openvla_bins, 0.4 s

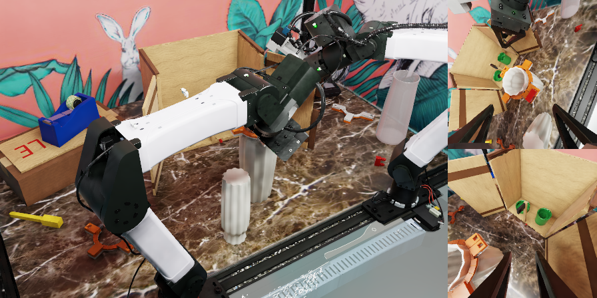R 126 -150 1093, -70 29 65, 43 -56 71, 39. L 87 -45 928, 6 5 100, 74 67 -8, 97. Camera 797, 0 -78 -62

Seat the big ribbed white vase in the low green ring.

128 128 129 128 128 128 104 123 124 133 133 146 74 254
